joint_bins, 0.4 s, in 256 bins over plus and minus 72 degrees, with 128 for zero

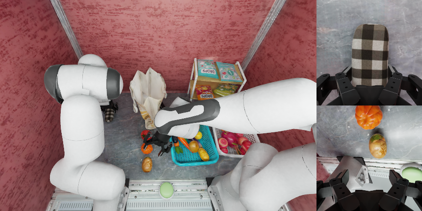R joints 57 -12 0 -156 59 139 -25, 155 88 169, -37 45 -81, -26 -89 -37, 76. L joints -12 29 23 -125 -12 147 147, 519 424 20, -10 6 -99, -13 99 7, 59. Camera -115 71 870, 64 -2 -77, -1 -100 1

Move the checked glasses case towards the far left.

128 128 128 128 128 128 128 228 131 127 125 128 131 128 126 59
